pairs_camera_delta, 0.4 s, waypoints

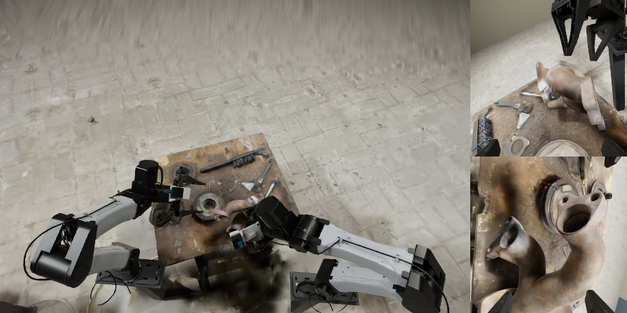R 44 198 882, -52 3 85, -32 -93 -16, 63. L -111 133 905, 97 12 21, -8 97 -22, 85. Camera 977, 2 -57 -82

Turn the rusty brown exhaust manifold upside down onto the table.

R: position x=-9 y=-19 z=-12 rotation rx=+11.9 ry=-7.4 rz=+16.0 grip=+1 | L: position x=-8 y=+2 z=+2 rotation rx=+24.0 ry=+0.5 rz=+3.4 grip=+1
